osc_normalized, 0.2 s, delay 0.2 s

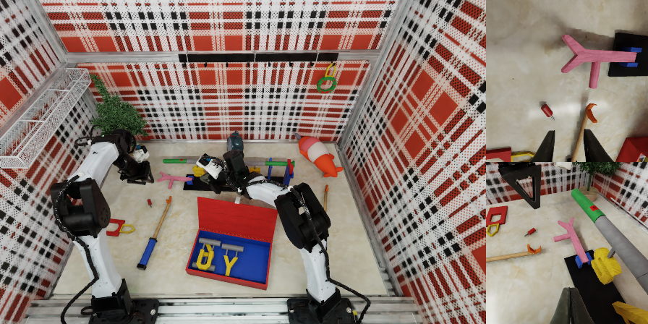R 428 86 135, 33 83 -44, 93 -37 0, 0. L 431 312 114, 12 -24 -96, 0 -97 24, 29. Camera -124 -61 882, 65 -1 -76, -1 -100 0

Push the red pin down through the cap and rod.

[0.000, 0.003, -0.001, 0.000, 0.000, 0.000, 1.00, -0.019, 0.025, -0.038, 0.047, 0.106, 0.166, 0.36]
